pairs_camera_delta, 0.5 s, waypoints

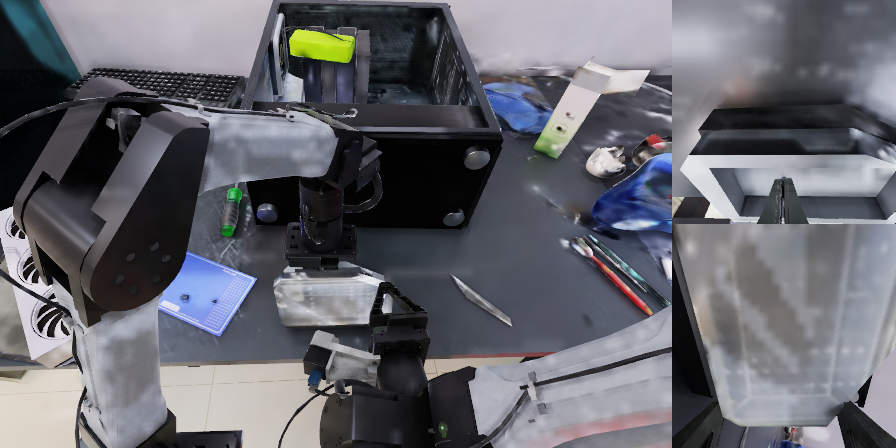R 67 120 523, -10 -60 80, 0 -80 -60, 80. L -24 86 594, -3 75 66, 100 2 2, 4. Camera 564, 1 -63 -77

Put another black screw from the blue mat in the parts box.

R: position x=+0 y=+0 z=+0 rotation rx=+0.0 ry=+0.0 rz=-0.1 grip=-10 | L: position x=+8 y=+10 z=+6 rotation rx=+0.6 ry=+0.7 rz=-0.6 grip=-4
